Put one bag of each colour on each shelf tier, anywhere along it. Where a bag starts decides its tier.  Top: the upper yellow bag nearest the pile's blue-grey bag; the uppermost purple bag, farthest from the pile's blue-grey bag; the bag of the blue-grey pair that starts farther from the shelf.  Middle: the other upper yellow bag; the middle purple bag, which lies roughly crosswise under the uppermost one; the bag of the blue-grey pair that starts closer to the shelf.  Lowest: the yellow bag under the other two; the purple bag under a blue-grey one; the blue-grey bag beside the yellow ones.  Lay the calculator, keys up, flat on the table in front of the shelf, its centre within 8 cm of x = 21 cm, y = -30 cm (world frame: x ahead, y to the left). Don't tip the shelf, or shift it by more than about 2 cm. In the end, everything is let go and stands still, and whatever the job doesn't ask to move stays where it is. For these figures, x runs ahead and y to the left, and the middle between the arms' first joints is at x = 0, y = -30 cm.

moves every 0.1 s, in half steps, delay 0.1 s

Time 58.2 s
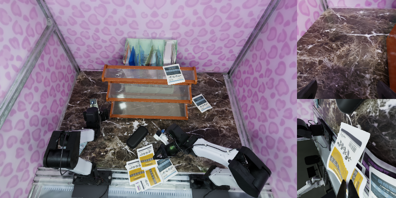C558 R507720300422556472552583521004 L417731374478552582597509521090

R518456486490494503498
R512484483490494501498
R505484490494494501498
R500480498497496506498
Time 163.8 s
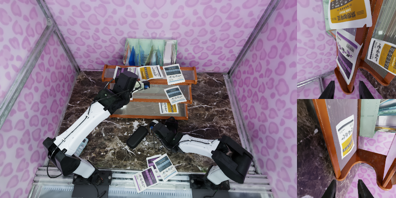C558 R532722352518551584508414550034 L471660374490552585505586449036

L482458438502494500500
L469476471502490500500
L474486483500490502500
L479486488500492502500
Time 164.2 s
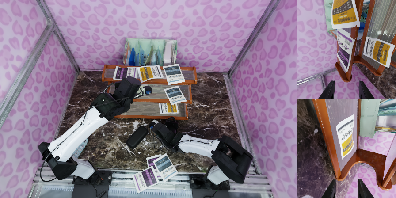C558 R532722352518551584508414550034 L471657367490551585505586449036

L483484488502494500500
L487486491
L493490493
L494492495
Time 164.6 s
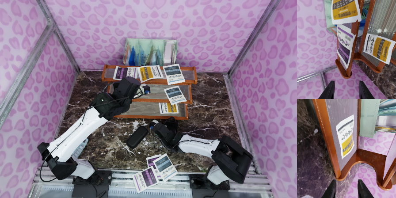C558 R532722352518551584508414550034 L469656367488551585506586449036

L496492496
L500494498
L502496500
hold
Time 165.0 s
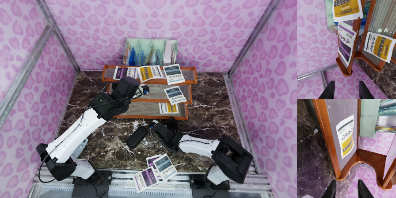C558 R532722352518551584508414550034 L468655366487551585507586450036

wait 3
R499500470500492500500
R498500439498484500500
R497498417498478500500
R495498411496476500500
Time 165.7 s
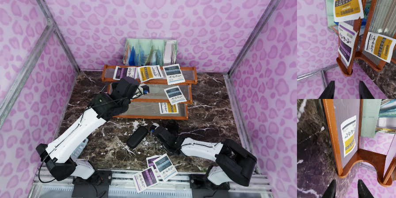C558 R532722347514551585505414551034 L468655366488551585507586450036

R501502412496478498500
R505508412494478495500
R510508411494480495500
R512508411495482493500
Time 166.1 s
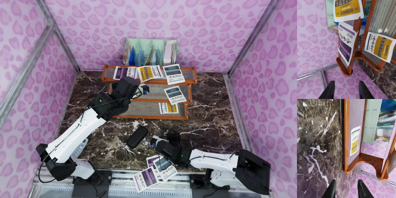C558 R530721330497553585498415553034 L468655366488551585507586450036

R516506411497482494500
R521506414499484492500
R527508416499486490500
R527506418501486490500
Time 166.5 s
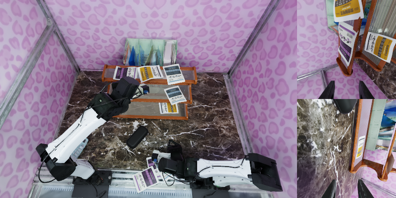C558 R528721314483555582490417554034 L468655366488551585507586450036

R529504421501488490500
R526496422503488494500
R522490426504490496500
R518486427504490498500
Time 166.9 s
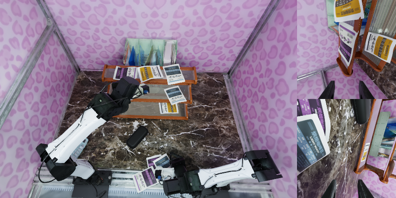C558 R529723298473558577479419555034 L468654366488550585507586450036

R518486429506490499500
R517484435506490499500
R517486458504496498500
R516488467504498498500
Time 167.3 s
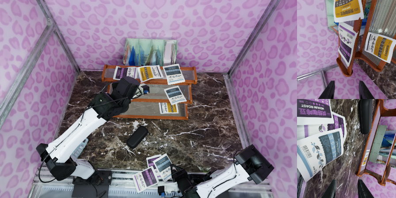C558 R529722285464558573474419552034 L468655366488551585507586450036

R515490471504498498500
R512492467504494496500
R511492473505496494500
R510490479505498494500
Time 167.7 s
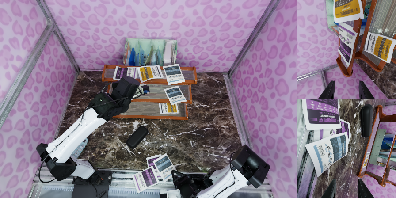C558 R529722279461558571473419552034 L469655366488551585507586450036

R508492485505498494500
R507492489507498495500
R507492489507498495500
R507492487507496495500
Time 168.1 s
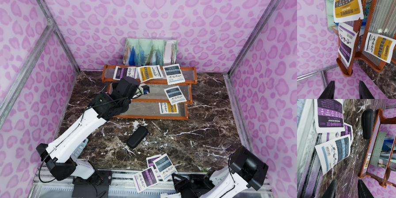C558 R530722277460559570473419552034 L469655366488551585507586450036

R507490489507496495500
R507490495509498495500
R506490501509500493500
R506492505509500493500
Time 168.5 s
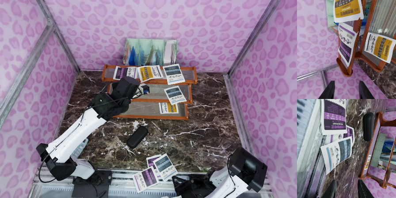C558 R530722274458559569472420552034 L469655366488551585507586450036

R505492507509500493500
R505490507509500493500
R505490507509500493500
R505492507509500495500
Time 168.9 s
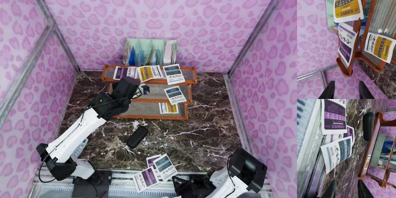C558 R530721274459559569471419551034 L469655366488551585507586450036

R506496505506500497500
R504498504
hold
hold
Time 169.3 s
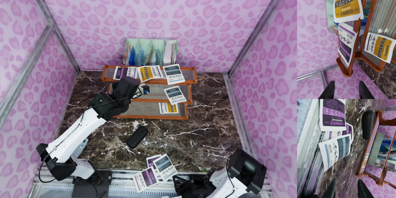C558 R531721275460558571469419549034 L469655366488551585507586450036

hold
hold
R495528508
R494556515
R494576521
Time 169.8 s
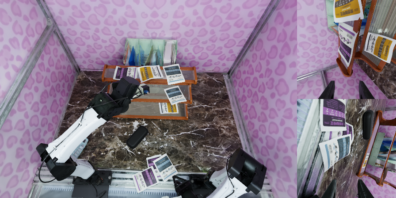C558 R531722275460558571469419549034 L469655366488551585507586450036

R488578521
R481570512497498506500
R479562508495496508500
R482540502497496508500
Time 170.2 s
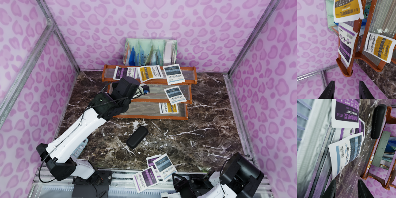C558 R531735279462558572467419549034 L469655366488551585507586450036

R482530502497496508500
R484526502497498506500
R487522513
R486516519
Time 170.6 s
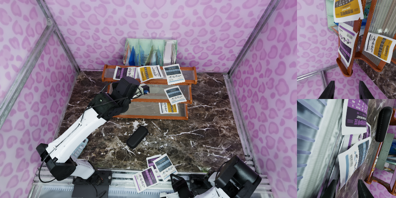C558 R530739279461559571468419550034 L469655366488551585507586450036

R486510519
R486504519
R484500516502496504500
R484500518
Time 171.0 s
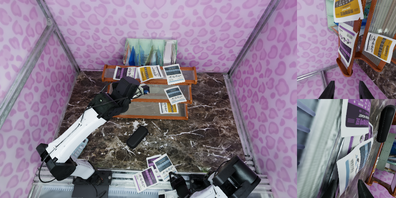C558 R528740282462559571468419550034 L469655366488551585507586450036

R484500518
R489500513
R491500507
R494500503
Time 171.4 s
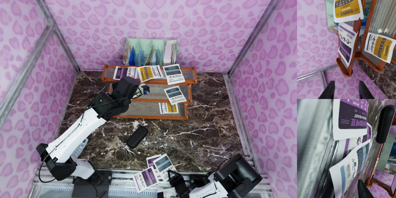C558 R527740284461559571468419550034 L469655366488551585507586450036

R495500506
R497500506
R497500506
R498500504
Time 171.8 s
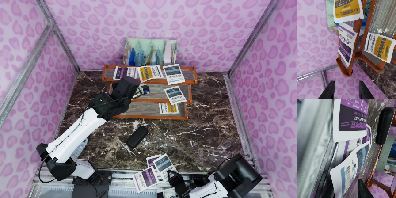C558 R526740284460559571468419549034 L469655366488551585507586450036

hold
hold
hold
hold
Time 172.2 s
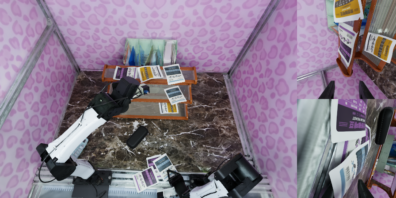C558 R526740284460558571469419549034 L469655366488551585507586450036

R500496502500500500466
R500490504500500500466
R500482504500500500485
R506494497491500491490
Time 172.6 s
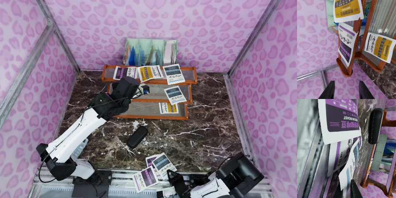C558 R524735286455550574475413543008 L469655366488551585507586450036

R514476485489500487494
R519450474490500485500
R523428468491500487500
R529412471497500490500
